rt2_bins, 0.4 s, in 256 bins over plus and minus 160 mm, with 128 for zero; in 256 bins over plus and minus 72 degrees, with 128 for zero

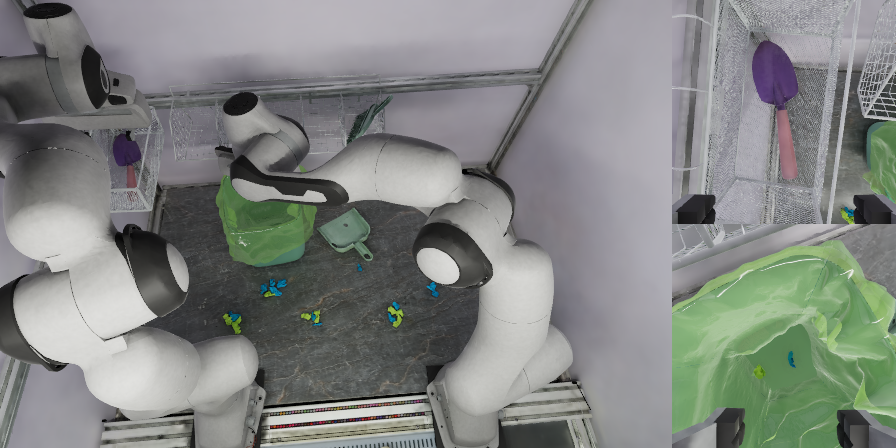R 455 197 298, -1 -1 -100, -31 -95 1, 51. L 485 515 462, -7 13 -99, 15 -98 -14, 75. Camera -122 32 1146, 48 -1 -88, -3 -100 0

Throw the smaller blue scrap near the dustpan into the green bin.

0 127 125 128 128 128 128 88 128 128 128 128 128 128 0
